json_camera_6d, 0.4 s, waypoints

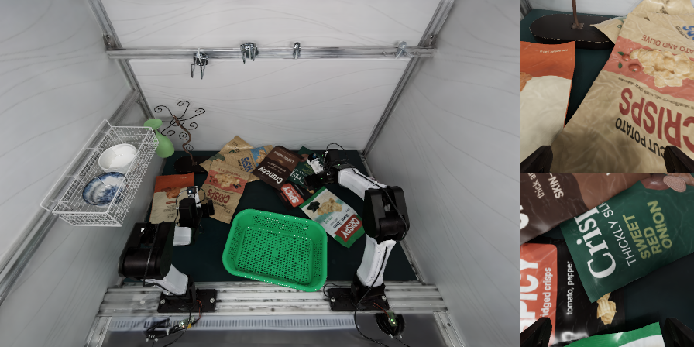R 255 32 1007, -22 15 96, 89 -37 26, 88. L -272 128 953, -6 -38 92, 100 -9 2, 88. Camera 885, 0 -64 -77
{"right": {"position": [0.255, 0.032, 1.007], "rotation": [-0.394, -0.918, 0.053, 0.893, -0.368, 0.259], "gripper": 0.088}, "left": {"position": [-0.272, 0.128, 0.953], "rotation": [-0.074, -0.921, -0.383, 0.996, -0.090, 0.023], "gripper": 0.088}}

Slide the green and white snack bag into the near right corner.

{"right": {"position": [0.229, 0.068, 1.015], "rotation": [-0.630, -0.693, 0.350, 0.768, -0.488, 0.415], "gripper": 0.088}, "left": {"position": [-0.272, 0.128, 0.953], "rotation": [-0.074, -0.921, -0.383, 0.996, -0.090, 0.023], "gripper": 0.088}}
